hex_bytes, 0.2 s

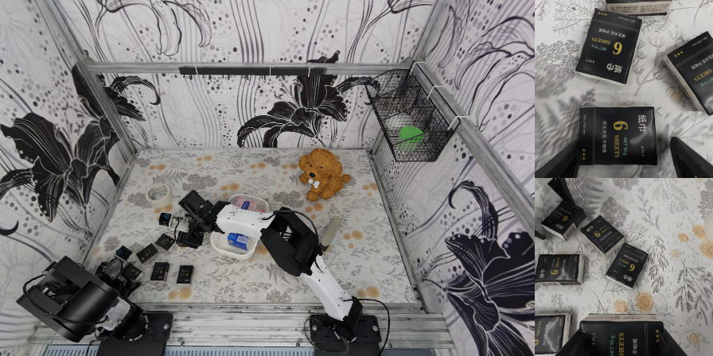R -289 804 402, -66 75 4, 3 -3 100, 56. L -463 869 284, 27 85 45, 86 0 -51, 81. Camera 888, 0 77 63, 100 0 0

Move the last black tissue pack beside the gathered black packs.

8038048038008008008918087FF7FF8008008001B6
